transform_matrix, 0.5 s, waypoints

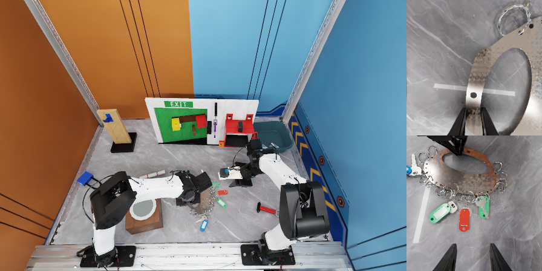R 270 -182 96, 5 56 -83, 98 13 14, 39. L 220 6 14, 21 4 -98, 10 -99 -2, 20. Camera -123 -69 888, 64 0 -77, -1 -100 -1
right matrix: -0.185 0.982 0.045 0.270 0.819 0.129 0.560 -0.182 0.544 0.141 -0.828 0.096; gripper: 0.039
left matrix: 0.973 0.101 0.208 0.220 0.094 -0.995 0.040 0.006 0.211 -0.019 -0.977 0.014; gripper: 0.020

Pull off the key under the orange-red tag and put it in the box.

right matrix: -0.116 0.993 -0.004 0.255 0.870 0.104 0.483 -0.175 0.480 0.052 -0.876 0.066
left matrix: 0.973 0.101 0.208 0.220 0.100 -0.995 0.015 0.002 0.208 0.006 -0.978 0.013; gripper: 0.011
